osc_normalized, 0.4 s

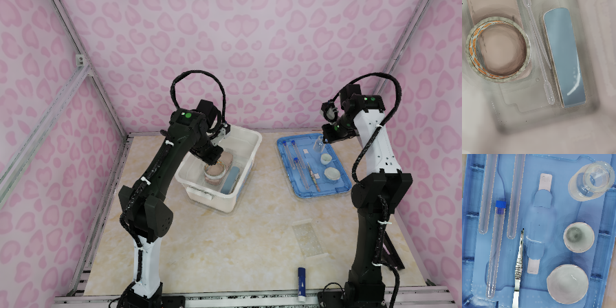R 498 -313 207, 33 9 -94, 27 -96 1, 24. L 407 117 222, 21 -18 -96, -64 -77 0, 22. Camera -112 52 885, 63 0 -77, -2 -100 -2

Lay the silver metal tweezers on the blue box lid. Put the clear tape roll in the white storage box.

[0.003, -0.004, -0.005, 0.000, 0.006, -0.003, 0.48, 0.001, 0.000, -0.002, 0.000, 0.000, 0.000, 0.53]
